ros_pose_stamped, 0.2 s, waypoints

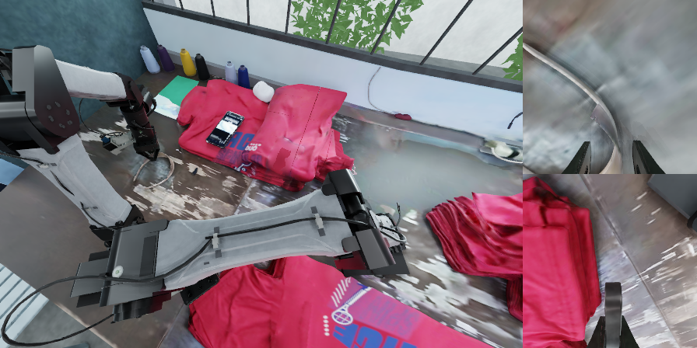R -71 122 104, 1 -2 -100, 83 55 0, 11. L 300 383 21, -17 15 -97, 91 41 -10, 36. Camera -85 0 563, 49 -2 -87, -2 -100 1
right_pose: {position: {x: -0.0708, y: 0.1222, z: 0.1041}, orientation: {x: 0.473, y: 0.881, z: -0.004, w: 0.009}}
right_gripper: {position: 0.0106}
left_pose: {position: {x: 0.2995, y: 0.3828, z: 0.0214}, orientation: {x: -0.543, y: -0.832, z: -0.014, w: 0.113}}
left_gripper: {position: 0.0357}

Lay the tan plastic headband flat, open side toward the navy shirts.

right_pose: {position: {x: -0.0778, y: 0.0957, z: 0.1054}, orientation: {x: 0.464, y: 0.885, z: 0.037, w: 0.029}}
right_gripper: {position: 0.0000}
left_pose: {position: {x: 0.3014, y: 0.3838, z: 0.0166}, orientation: {x: -0.544, y: -0.832, z: -0.018, w: 0.109}}
left_gripper: {position: 0.0347}
